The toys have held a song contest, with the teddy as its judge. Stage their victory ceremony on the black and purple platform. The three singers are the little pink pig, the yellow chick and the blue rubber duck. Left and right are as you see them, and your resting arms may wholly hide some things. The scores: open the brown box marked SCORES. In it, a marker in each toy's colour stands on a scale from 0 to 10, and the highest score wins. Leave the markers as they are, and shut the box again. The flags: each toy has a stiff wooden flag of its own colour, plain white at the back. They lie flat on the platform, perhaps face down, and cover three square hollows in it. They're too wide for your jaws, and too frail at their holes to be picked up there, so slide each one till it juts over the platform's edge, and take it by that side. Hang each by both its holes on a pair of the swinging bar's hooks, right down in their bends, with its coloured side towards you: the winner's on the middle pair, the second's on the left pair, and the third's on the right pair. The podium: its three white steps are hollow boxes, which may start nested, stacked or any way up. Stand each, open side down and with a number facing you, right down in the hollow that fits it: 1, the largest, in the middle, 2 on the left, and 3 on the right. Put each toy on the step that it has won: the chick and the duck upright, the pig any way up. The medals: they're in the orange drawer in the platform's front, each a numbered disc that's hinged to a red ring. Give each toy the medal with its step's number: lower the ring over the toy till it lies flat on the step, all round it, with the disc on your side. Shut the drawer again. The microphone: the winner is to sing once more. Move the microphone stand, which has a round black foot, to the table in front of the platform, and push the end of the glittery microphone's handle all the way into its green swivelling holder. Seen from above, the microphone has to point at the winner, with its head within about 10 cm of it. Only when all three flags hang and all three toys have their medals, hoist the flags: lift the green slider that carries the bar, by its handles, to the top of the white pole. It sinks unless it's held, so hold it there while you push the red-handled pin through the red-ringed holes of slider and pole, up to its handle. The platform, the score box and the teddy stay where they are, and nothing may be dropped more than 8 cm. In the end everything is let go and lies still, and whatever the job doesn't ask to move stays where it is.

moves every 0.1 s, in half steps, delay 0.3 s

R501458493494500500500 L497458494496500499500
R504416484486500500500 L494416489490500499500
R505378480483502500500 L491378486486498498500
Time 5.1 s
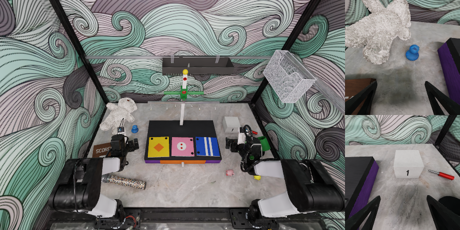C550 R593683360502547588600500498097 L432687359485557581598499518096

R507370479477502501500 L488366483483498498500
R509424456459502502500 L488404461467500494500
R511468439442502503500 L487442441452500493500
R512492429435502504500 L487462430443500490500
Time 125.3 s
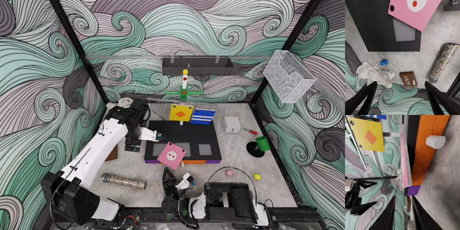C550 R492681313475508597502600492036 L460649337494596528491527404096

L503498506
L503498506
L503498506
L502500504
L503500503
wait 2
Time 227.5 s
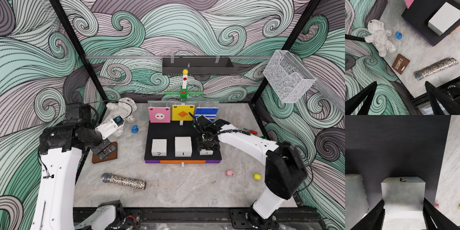C550 R547679341505598521600494501068 L431630326493586550566542437097

R496510504504498510500
R496510504502498507500
R496510504500498506500
R494508503500498506500
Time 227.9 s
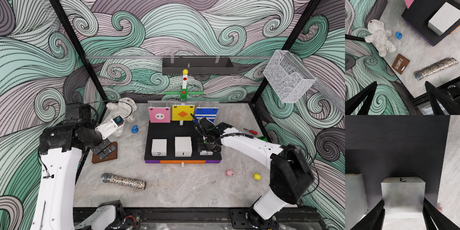C550 R547680341502597526600497500068 L431630326493586550566542437097

R494508503500498506500
R494508503500498506500
R496508504500498506500
R496508504500498506500
R494508503
R494508503
R494508503
R496508504
R494508503
R496508504
R496508504
R496508504
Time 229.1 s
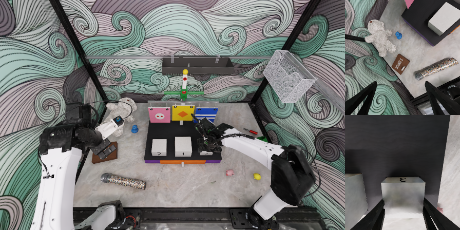C550 R547680341502596526600498500068 L431630326493586550566542437097

R496508504500498503521
R496508504500498503521
R499506504500498503514
hold
R504502498
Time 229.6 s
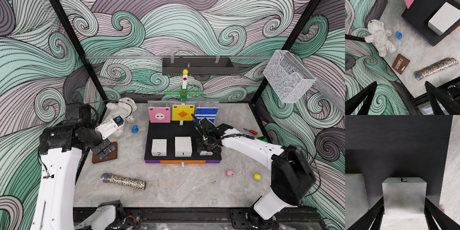C550 R546680341500596527600500501081 L431630326493586550566542437097

R506500497
R506500497
R506500497
R506500497
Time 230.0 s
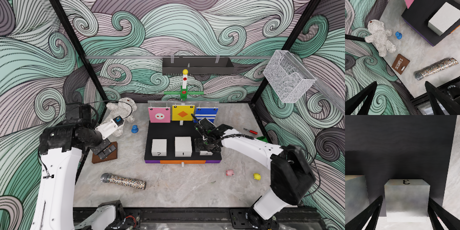C550 R545681341499596527600501501088 L431630326493586550566542437097

R507500498
R507500498
R506500497
R506500497
R506500497
R504500496
